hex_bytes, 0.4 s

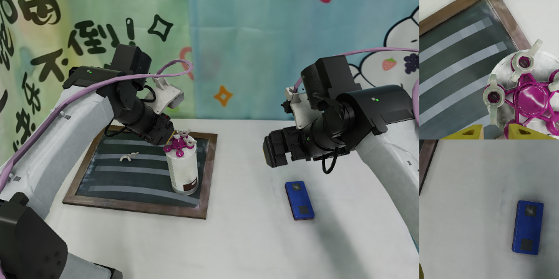R 172 465 370, -10 89 45, 97 0 23, 90. L -114 498 449, 28 88 39, 80 1 -60, 15. Camera 726, -1 76 65, 100 1 0

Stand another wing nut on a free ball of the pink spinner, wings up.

8008008008008008000CE70E60D8638EC9046E6834
